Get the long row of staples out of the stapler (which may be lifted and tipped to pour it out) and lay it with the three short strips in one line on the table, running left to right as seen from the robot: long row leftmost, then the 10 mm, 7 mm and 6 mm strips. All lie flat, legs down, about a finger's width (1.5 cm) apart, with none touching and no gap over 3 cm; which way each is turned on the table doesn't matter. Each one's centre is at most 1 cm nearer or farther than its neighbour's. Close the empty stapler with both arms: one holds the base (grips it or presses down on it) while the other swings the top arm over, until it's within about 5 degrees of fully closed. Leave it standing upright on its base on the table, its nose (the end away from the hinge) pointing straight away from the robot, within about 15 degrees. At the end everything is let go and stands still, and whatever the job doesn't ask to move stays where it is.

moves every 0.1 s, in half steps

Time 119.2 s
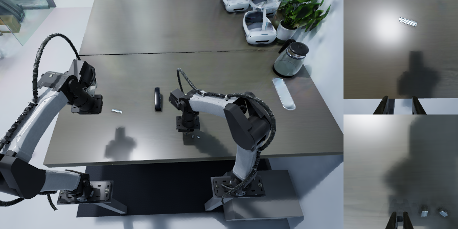C558 R518703350500600492600501501009 L427660353499596527600500503028

R514506463456494496500
R511506467460494496500
R511508471468494495500
R511512473474496497500
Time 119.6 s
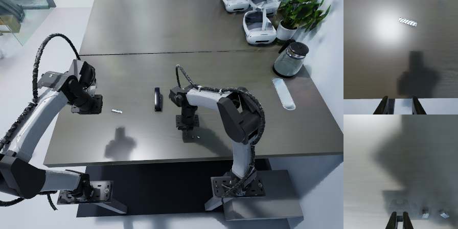C558 R518704350500598481600500503009 L427660353499596527600500503028

R513510471478496497500
R513512469482498497500
R513516469482498497500
R513514471484498497500
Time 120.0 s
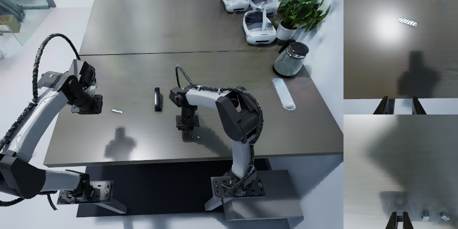C558 R518705350500598479600500503009 L427660353499596527600500503028

R513514471484498497500
R513512471484498497500
R513510471484498497500
R513510471484498497500
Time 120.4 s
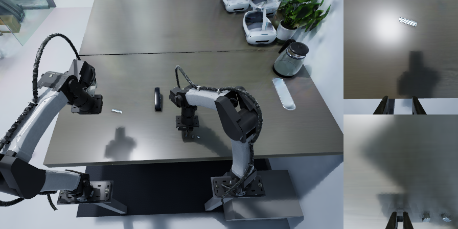C558 R518706349500597478600500503009 L427660353499596527600500503028

R513508473486498497500
R513504477490498496500
R511504483492500496500
R508504490
